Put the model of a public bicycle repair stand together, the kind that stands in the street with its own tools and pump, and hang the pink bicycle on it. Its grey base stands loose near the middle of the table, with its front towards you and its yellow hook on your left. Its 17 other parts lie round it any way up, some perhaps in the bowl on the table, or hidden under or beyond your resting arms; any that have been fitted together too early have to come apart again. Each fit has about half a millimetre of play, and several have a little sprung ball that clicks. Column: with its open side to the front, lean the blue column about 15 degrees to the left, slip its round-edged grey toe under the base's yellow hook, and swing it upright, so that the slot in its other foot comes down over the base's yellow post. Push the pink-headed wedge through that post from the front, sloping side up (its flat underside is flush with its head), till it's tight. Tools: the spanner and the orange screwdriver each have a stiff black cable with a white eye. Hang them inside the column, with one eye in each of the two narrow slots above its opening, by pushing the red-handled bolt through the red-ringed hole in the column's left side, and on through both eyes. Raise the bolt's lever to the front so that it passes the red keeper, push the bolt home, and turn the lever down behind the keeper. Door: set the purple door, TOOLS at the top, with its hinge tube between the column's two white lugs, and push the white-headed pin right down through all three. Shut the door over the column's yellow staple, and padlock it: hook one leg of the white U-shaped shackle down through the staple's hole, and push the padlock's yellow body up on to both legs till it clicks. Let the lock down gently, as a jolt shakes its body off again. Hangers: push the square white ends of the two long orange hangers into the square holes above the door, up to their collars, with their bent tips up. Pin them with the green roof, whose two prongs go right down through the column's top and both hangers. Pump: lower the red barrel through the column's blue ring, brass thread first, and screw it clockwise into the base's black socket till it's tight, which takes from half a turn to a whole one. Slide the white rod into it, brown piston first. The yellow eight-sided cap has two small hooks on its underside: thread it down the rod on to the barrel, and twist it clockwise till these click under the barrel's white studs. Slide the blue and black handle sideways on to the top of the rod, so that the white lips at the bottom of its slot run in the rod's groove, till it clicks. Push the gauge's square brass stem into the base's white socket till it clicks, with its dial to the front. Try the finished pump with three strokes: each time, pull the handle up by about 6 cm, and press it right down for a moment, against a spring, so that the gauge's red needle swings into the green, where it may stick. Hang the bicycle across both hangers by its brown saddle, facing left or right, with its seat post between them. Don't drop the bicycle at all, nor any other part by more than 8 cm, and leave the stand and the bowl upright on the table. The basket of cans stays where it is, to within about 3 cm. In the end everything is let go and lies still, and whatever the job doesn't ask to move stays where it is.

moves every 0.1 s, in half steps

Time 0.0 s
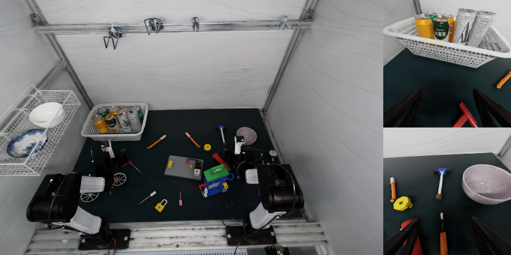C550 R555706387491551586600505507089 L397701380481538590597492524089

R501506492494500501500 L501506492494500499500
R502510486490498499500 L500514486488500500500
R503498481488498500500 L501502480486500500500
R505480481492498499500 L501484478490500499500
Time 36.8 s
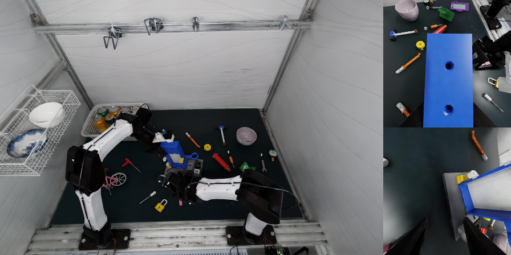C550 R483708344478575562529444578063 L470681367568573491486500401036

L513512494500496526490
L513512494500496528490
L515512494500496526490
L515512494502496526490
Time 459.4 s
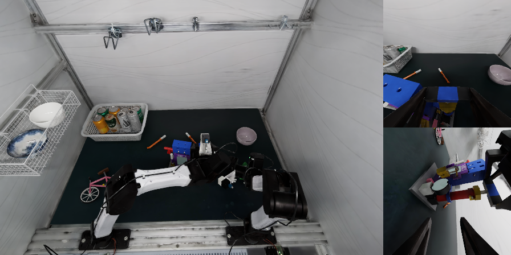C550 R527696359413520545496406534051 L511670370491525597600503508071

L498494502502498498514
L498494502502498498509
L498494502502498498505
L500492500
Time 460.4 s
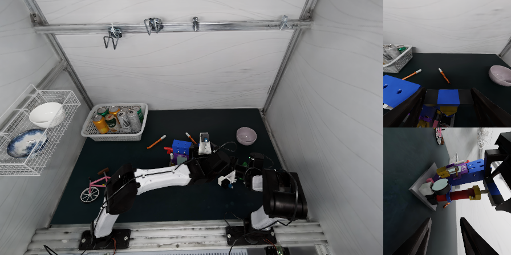C550 R527696359413520545496406534051 L510670370491525596600503509080

L498500454498498502500
R502504498494502501500 L512496440492508499500
R501510496490502501500 L521494433487514496500
R507514495478508501500 L526494424478530489500
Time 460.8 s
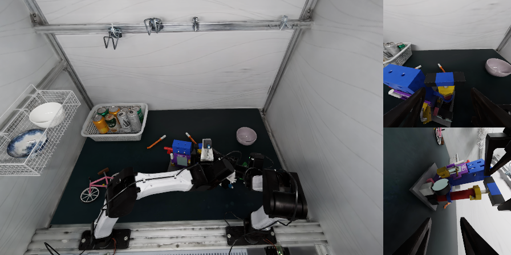C550 R527696359413520544496406535051 L513672363493528596600505506080

R513516494466516501500 L529492415468544484500
R527504508456530500500 L510488408459562481492
R541490523449542499500 L497486406455576480492
R548468554441556500495 L479488408457588480484
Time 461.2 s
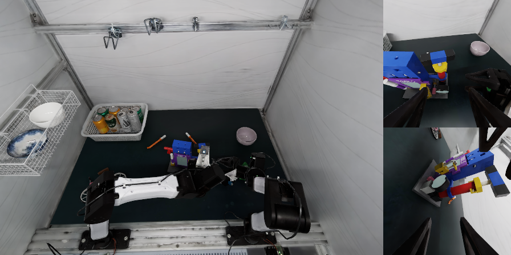C550 R531695360419529551501414551050 L512674348522547585597497477069

R551450580437564501495 L476490412460596475484
R538446604428570506491 L464490428470598472484
R528452613422574509491 L455488440478600469484
R506472616415574512491 L453482450491598465484
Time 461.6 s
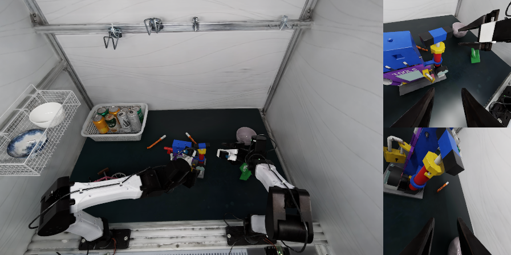C550 R535682377435543563520429568038 L500676341556558559580481444044

R498490617411576512492 L452476456501596460484
R483516609411578510495 L451474468514590456489
R475528598412578508500 L448474477524584454495
R459548582416578505500 L448480487532576455500
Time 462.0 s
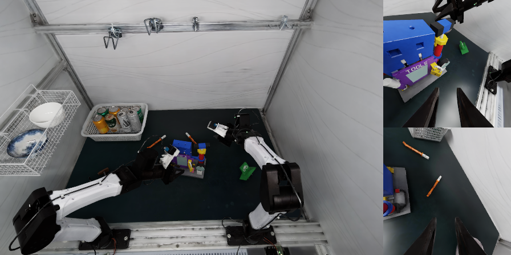C550 R528680396452564560546461579032 L486680343579549537556469423030

R450560574420576503500 L447482495536568455500
R435582555425570500500 L453492498537558459500
R427592542431566497500 L460506499536550465500
R427600526443556494500 L471518494528542472500
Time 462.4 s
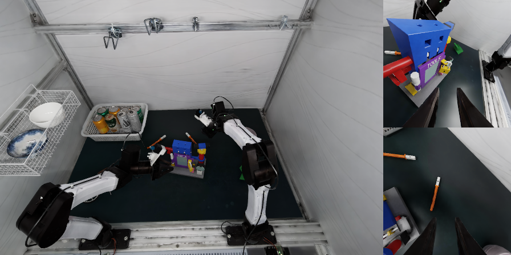C550 R514691407466582546568488572032 L475685349591533526537469412030

R426598518453546492500 L477518493523534477500
R443588510465534493500 L486508488520526481500
R453574509475526493500 L492502485516522486500
R475556506485518494500 L497492480513518488500
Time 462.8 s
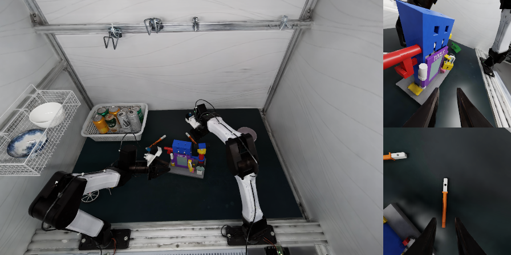C550 R503705408474591534578499563032 L472689350594527520528471409030

R485542508491514495500 L501490480511514490500
R493528509495508497500 L501488480509512493500
R496520513500506498500 L501490480507510493500
R495514511 L501494480505510495500
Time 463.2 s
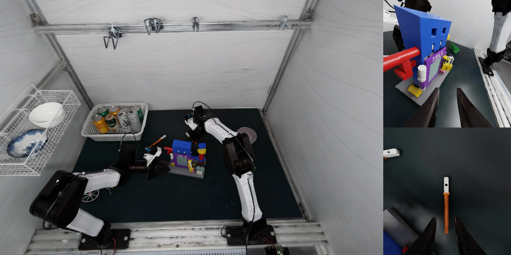C550 R502709408476592531580500560032 L472688350595525519526472407030

R495510511 L499494480505508495500
R495510511 L500494484503506495500
R495510511 L500494488503504495500
R495510511 L499490496
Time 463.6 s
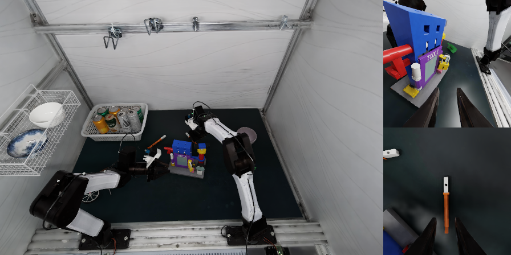C550 R502709408476592531580501559032 L472689348596524516522473406030

R495510511 L500492500
R495508511 L500494500
R495502509 L500496500
R497496506
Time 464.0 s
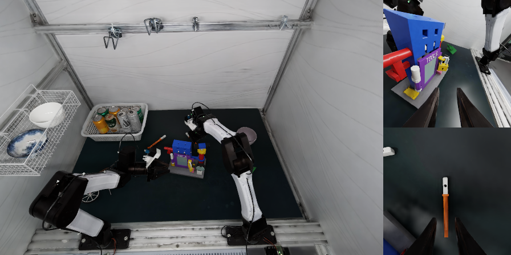C550 R502710409478592532581499559032 L473687348596522516521474406030

R499494504
hold
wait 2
R495506509502500500500
R490516517506500499500
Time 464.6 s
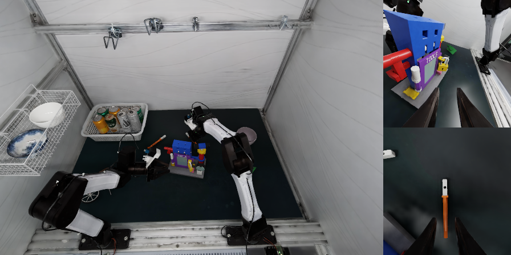C550 R501710410477592533581499559032 L472687348596522516521474406030

R486532518
R484550514500500498500
R489548510
R493540507
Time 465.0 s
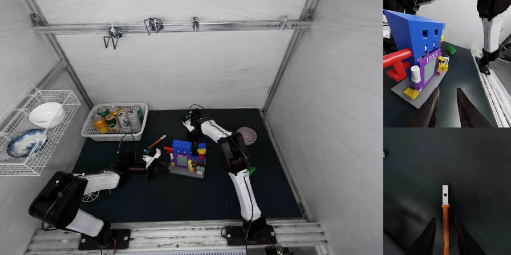C550 R499717412478592533581498559032 L472687348596522516521474406030

R497522505
R497510505
R499506504
R500506500
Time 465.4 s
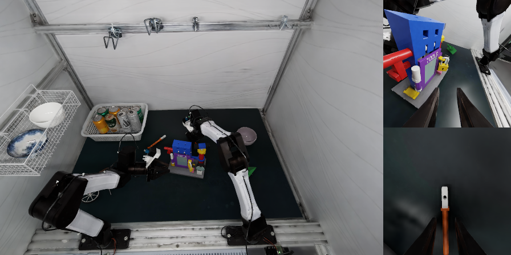C550 R499718413478591534581498559032 L472687348596522516522474406030

R500508500
R500508498
R500508498
R502506498
R500506498498500498495
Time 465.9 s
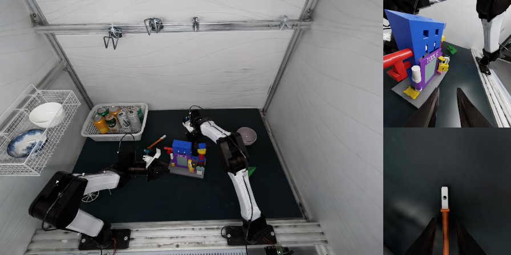C550 R499718413478592534581498559031 L472687348596522516522474406030

R500504498498500498495
R500502498498500498491
R501500496498500498491
R503500495498500500491
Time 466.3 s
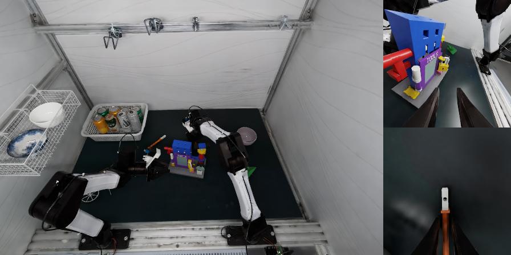C550 R499719413478592534581497559019 L472687348596522516522474406030

R504500497498500500491
R504500497500500500492
R502500498500500500494
R502500498500500500495
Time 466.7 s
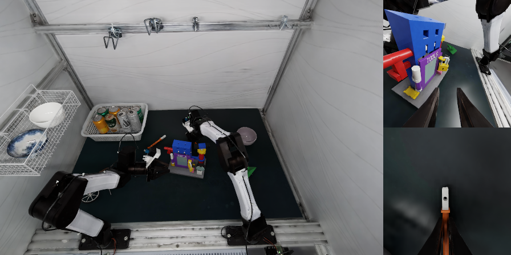C550 R499719413478592533581497559010 L472687348596522516522474406030

R502498498500500500495
R502498498500500500495
R502498498500500500495
R502498498500500500506
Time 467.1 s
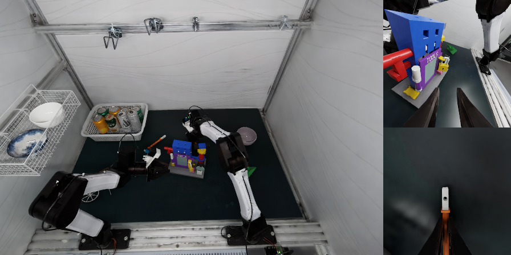C550 R499719413478592533581497559009 L472687348596522516522474406030

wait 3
R507496495496500499500
R513494490494500497500
R514478488494502497500
R514464486494502497500
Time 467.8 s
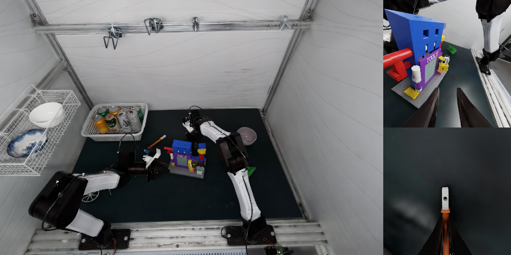C550 R499719412479592533581498559009 L472687348596522516522474406030

R526440484494506497500
R537416489496510499500
R557386488500518500500
R574362492505524503500
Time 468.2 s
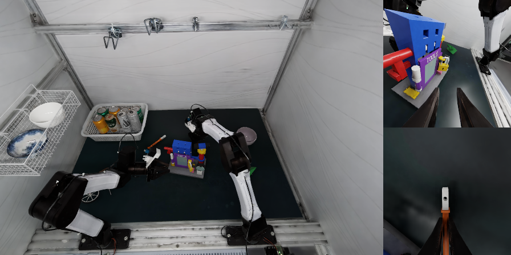C550 R504712408482594527583500556009 L472687348596522516522474406030

R584344482506528503500
R592348465504530501500
R587362442500532500500
R581372426496532499500
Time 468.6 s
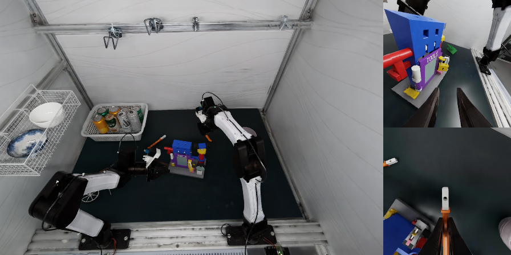C550 R517689403485593533590499543009 L472687348596522516522474406030

R566378410496532499500
R557378401496532499500
R545384389498532498500
R534390382498530498500
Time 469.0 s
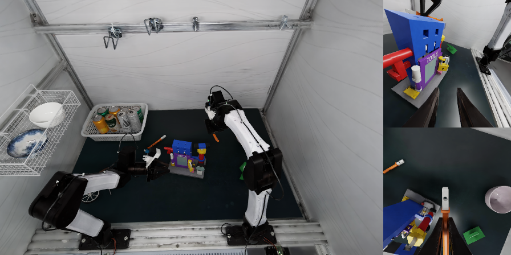C550 R525670389490593536596500529009 L472687348596522516522474406030

R521402372500530498500
R504412366500528498500
R487428364500530498500
R478438368500532500500
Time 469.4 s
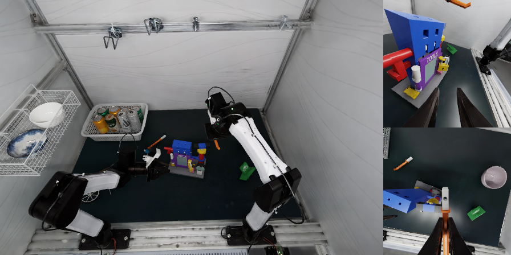C550 R522655368493592538598500519009 L472687348596522516522474406030

R461458374502534502500
R447472382503536504500
R427496395503538506500
R413512411503540508500
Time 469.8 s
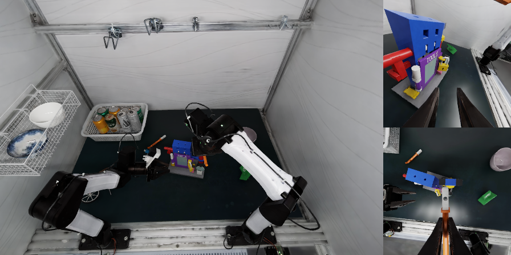C550 R509652347493592538599503511009 L472687348596522516522474406030

R409542438503544504500
R404566463500546502500
R417588495499546494500
R426594516499542494500
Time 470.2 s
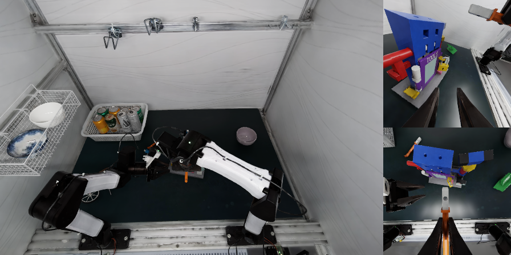C550 R493663338501594535600501496009 L472687348596522516522474406030

R451574537503534495500
R468556547505528495500
R486532546508520497500
R496516543508514497500
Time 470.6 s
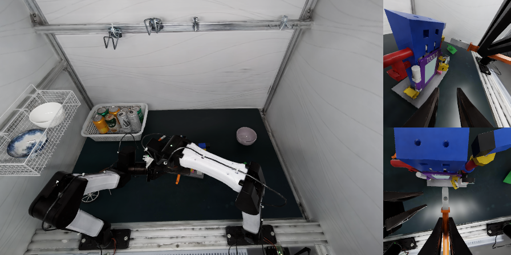C550 R487674341508594533599497484009 L472687348596522516522474406030

R501500540508510499500
R505494534508506499500
R502492526508504499500
R499492522508502499500
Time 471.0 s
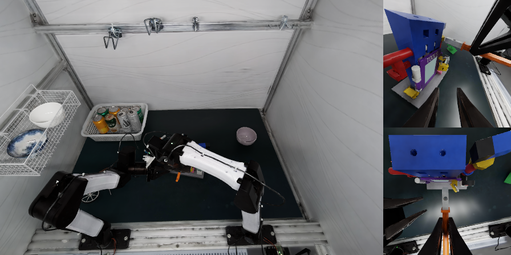C550 R488674344508594533598498481009 L472687348596522516522474406030

R501492520506502497500
R501492520506502497500
R501492520506502497500
R502494516506502497500
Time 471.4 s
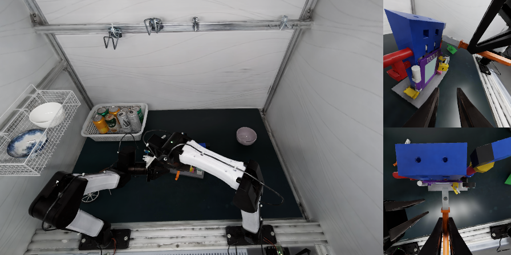C550 R487674345508594534598499480010 L472687348596522516522474406030

R503498508
R505498503
hold
hold
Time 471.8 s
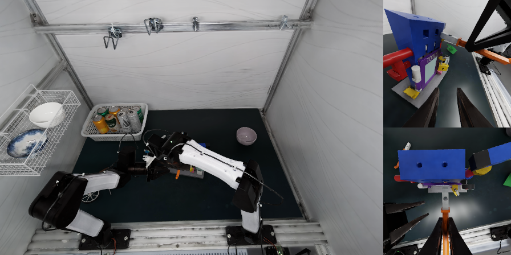C550 R488673346509593536598499480010 L472687348596522516522474406030

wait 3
R500502502
R499500504500498500500
R501500508
R501498510
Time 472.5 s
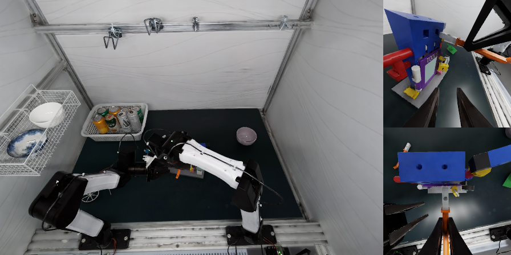C550 R488673347509593536598498481010 L472687348596522516522474406030

R503498510502498500500
R503498506
hold
hold
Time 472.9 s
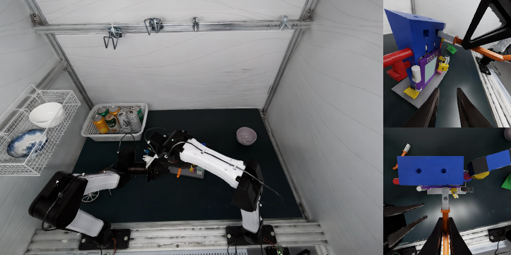C550 R489673348510593536598497481010 L472688348596522516522474406030

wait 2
R498500502
R498500502503502504500
R498500502
R498502500
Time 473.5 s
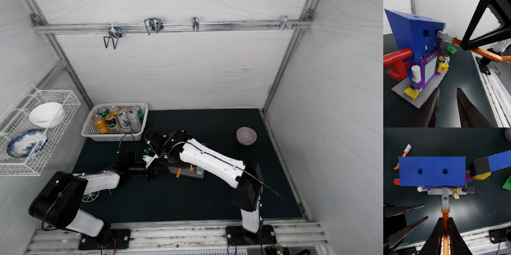C550 R488674348509593537598498481010 L472688348596522516522474406030

hold
hold
R502496498
R502496498
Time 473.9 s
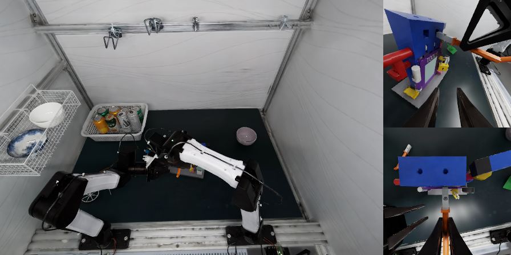C550 R488674349509592537598498481010 L472688348596522516522474406030

R502496498
R502496498
R500494498
R500494498
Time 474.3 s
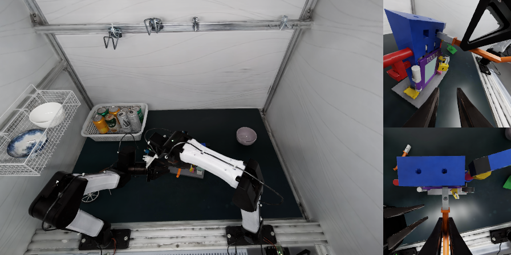C550 R488674348509592537598498481010 L472688348596522516522474406030

R500496500
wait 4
R498498502
hold
R499498506
R499498510
R500498512
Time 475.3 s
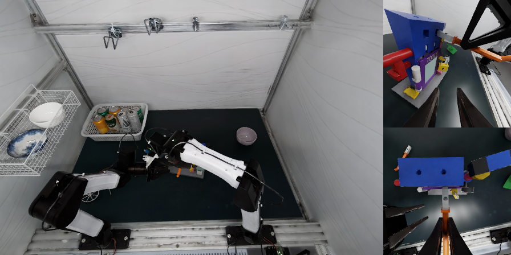C550 R489673349509592537598499480010 L472688348596522516522474406030

R500498512
R499498508
R497500508
R497500508
R499500508
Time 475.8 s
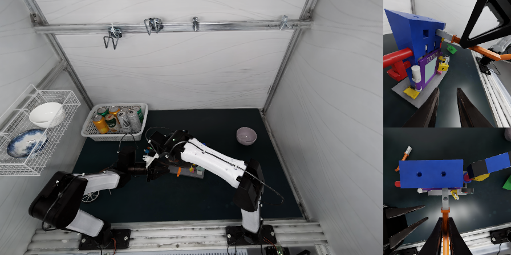C550 R489673349509592537598499480010 L472688348596522516522474406030

R499500508
R499502506
R499502504
R499502504
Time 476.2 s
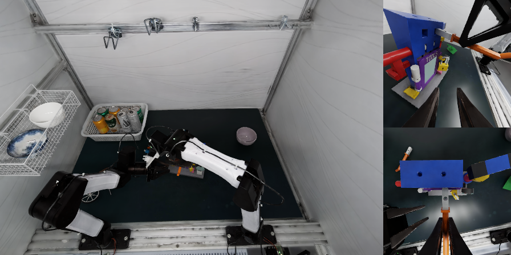C550 R489673350508593537598499481010 L472688348596522516522474406030

R499502504
R498502502
R498502502
R498502502
R498502502
R498502502
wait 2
R497502496
R495502491498500500500
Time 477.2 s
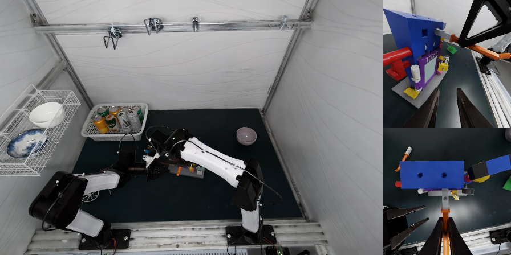C550 R489673350508593537598499481010 L472688348596522516522474406030

R494502489
R492500489
R494500489
R496498488
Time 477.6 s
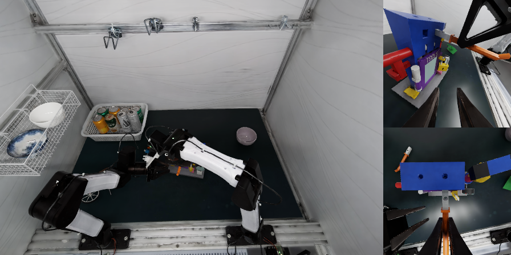C550 R488673350509593537598499480010 L472688348596522516522474406030

R496498488
R496500488
R497500490
R499498490
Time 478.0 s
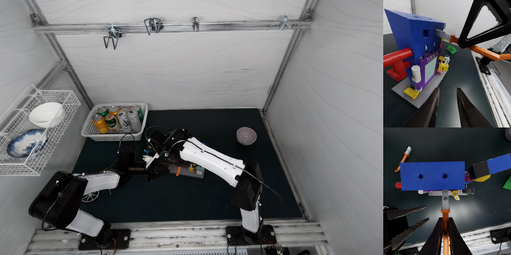C550 R488673350509593537598499480010 L472688348596522516522474406030

R499498492
R499500494
R499500496
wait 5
R501502496
R499500494
R499500494
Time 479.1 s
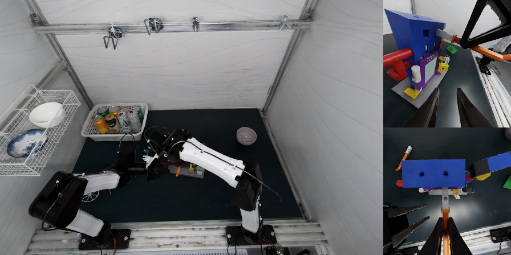C550 R488673349509593537598499480010 L472688348596522516522474406030

R499500492
R497500494
hold
hold
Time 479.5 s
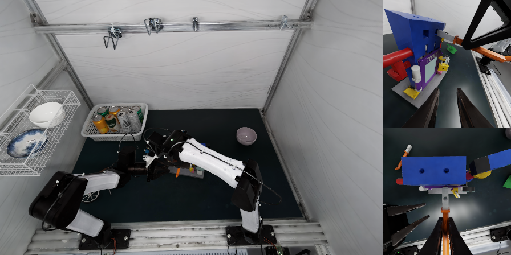C550 R487673348509593536598498480010 L472688348596522516522474406030

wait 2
R502500502
R505502505
R507502505
R509504505
R506504503
R506502501
R506502501
R506502501
R506502501
R504500501
R505498503
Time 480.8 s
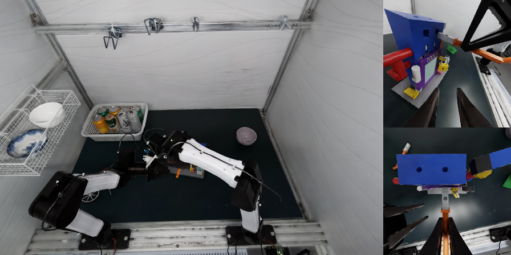C550 R488674348509593536598498481010 L472688348596522516522474406030

R503494504
R502494502
R500496500
hold
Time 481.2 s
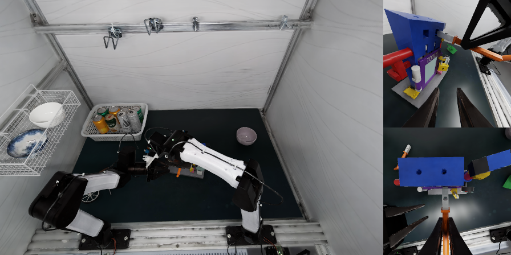C550 R488673348509593536598499481010 L472688348596522516522474406030

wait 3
R498500500
R498500502
R499500506
R501500510
R502500512
R500500512
R497500510
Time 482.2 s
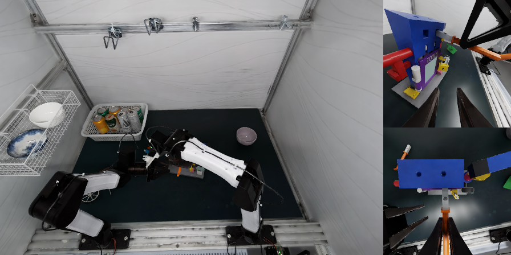C550 R489673349508593536598499481010 L472688348596522516522474406030

R499500508
R499498508
R499498508
R499498508
R499500508
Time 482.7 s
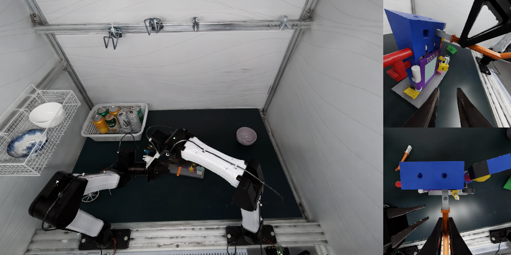C550 R488673350507593536598499481009 L472688348596522516522474406030

R499502504
R499502504
R499502504
R499502504
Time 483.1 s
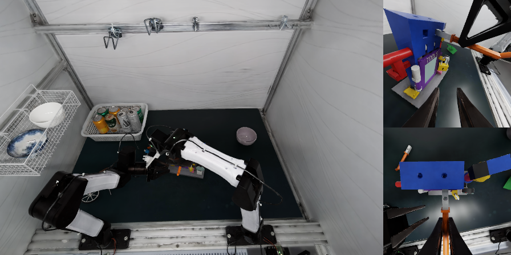C550 R488673350508593535598499481010 L472688348596522516522474406030

R501502504
hold
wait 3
R501502506
R499502508502498500500
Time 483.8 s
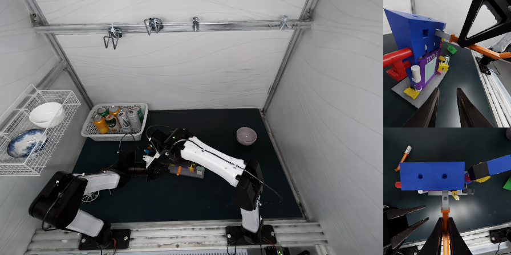C550 R488673350508593536598499481009 L472688348596522516522474406030

R500502516
R503500522
R504500526
R504500526
